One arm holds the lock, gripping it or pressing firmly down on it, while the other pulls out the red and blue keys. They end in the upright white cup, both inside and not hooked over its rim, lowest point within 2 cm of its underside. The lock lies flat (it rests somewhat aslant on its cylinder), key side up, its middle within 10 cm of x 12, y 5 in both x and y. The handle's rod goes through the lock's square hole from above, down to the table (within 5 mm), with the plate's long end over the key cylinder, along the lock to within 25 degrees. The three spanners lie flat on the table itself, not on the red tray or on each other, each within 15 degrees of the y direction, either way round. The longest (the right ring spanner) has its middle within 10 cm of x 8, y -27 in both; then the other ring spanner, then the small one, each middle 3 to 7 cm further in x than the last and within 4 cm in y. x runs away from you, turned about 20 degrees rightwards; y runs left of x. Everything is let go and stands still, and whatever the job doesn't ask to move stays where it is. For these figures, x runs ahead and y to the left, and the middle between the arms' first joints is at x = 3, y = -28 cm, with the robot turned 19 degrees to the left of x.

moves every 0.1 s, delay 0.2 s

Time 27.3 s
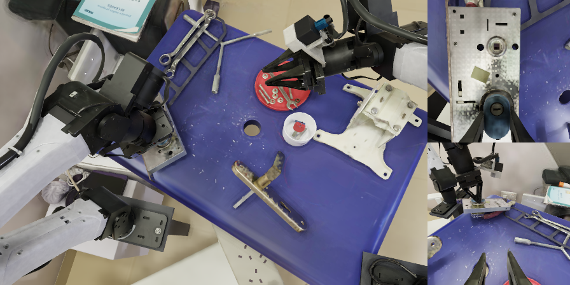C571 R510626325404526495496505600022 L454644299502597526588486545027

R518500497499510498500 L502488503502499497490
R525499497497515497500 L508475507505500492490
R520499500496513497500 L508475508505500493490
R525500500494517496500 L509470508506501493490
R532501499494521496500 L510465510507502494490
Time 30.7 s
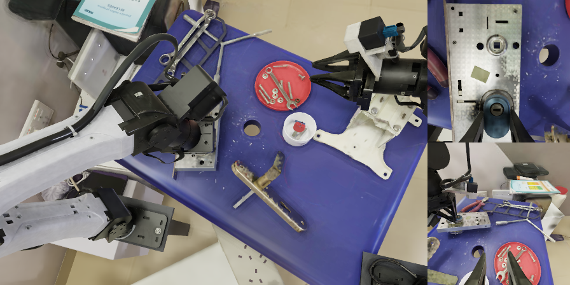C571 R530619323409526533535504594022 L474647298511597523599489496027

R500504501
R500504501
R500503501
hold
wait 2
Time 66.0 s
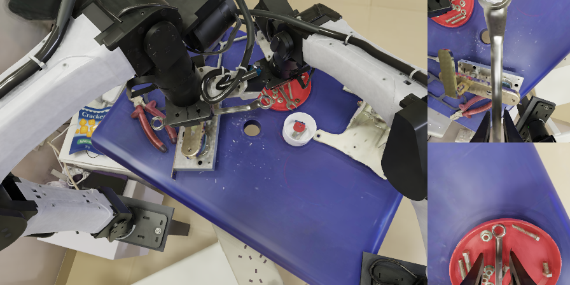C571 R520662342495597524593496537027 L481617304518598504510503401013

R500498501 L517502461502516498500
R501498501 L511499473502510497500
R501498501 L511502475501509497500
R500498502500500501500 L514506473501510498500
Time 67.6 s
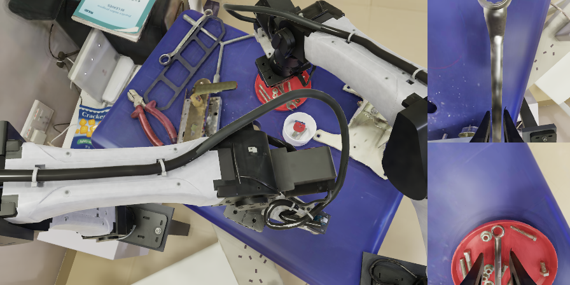C571 R520661343493597525593497537027 L505642270513599495458501409013

L511527482499508500500
L505518485499507501500
L503515489499505499500
R500501500 L503512493499504498500
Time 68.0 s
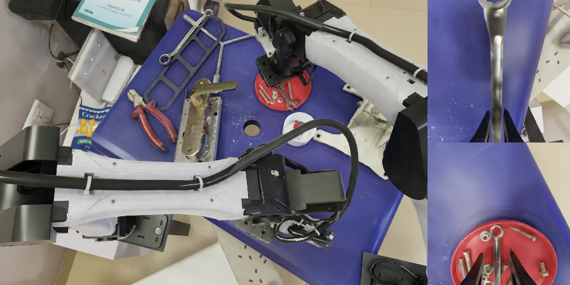C571 R520661343493597524593498537027 L509651266512599495453501412013

L502513493499504499500
L501512493499504499500
L501509493499504499500
L500506493499504499500
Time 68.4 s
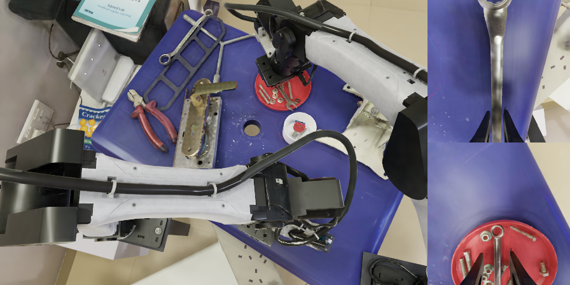C571 R520661343493597524593498537027 L510656266513599495453502412013

R500500500 L501505493499504499500
L501505494499503498500
L502506494499503498500
L501506494499503499500
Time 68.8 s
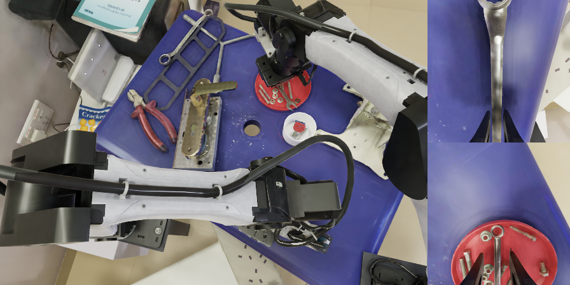C571 R520661343493597524593498537027 L510659266514599495453502412013

L501503494499503499500
L500500494499503499500
L501498494499503499500
L501497494499503499500
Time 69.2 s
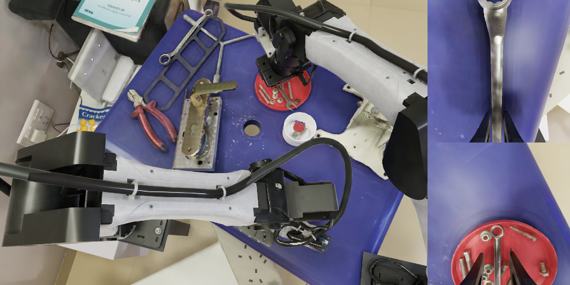C571 R520661343493597524593498537027 L510661266514599495453502412013

L501497494499503499500
L502497494499503499500
L502497495499503499500
L501497496
L502497497
L501497498
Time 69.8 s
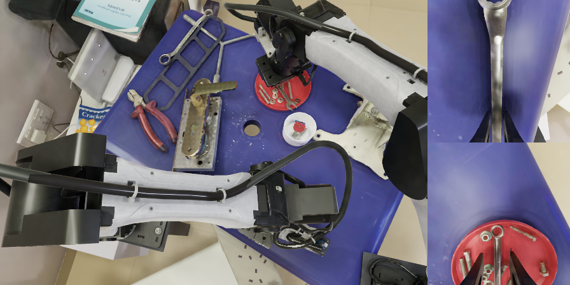C571 R520661343493597524593498537027 L510661265514599494451502413013

L501497499
L502498500
L501498500
L501498500
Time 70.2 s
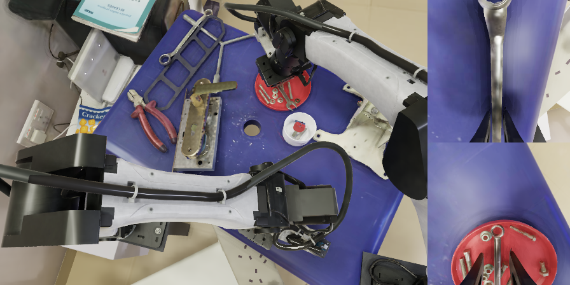C571 R520660343493597524593498537027 L510661264514599493450501413013

L501498500
L501498500
L501498500
L501498500
L501498500
L501498500
L501498500
L501498500
L501498501
L501498501
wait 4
L501499500500500499514
L501499500500500499511
L507490501500500496506
L512483501501500494500
R504514495497500498500 L514476504501499493500
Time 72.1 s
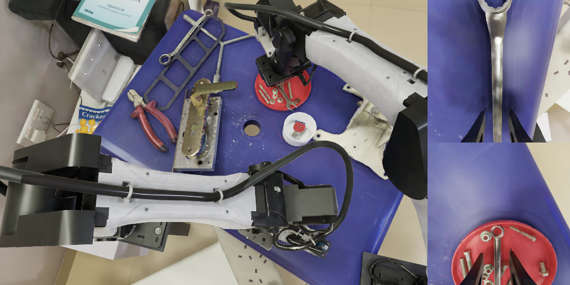C571 R520660343493597524593498537027 L511660264516599493450502413024

R507527489494500496500 L513474507501498493500
R508532488493500496500 L504469510500496496500
R508537487493500496500 L497465512500495499500
R508538488493500496500 L497466513500494499500
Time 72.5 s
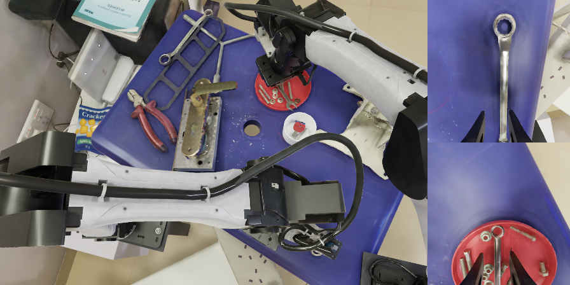C571 R520661343493597524593498537027 L514651264522597494450506413024

R507536489494500496500 L495470519500492498522
R507532490494500497500 L488474525500489499522
R507534489494500496500 L484474530500487500510
R508534488493500496500 L490480523500490500500
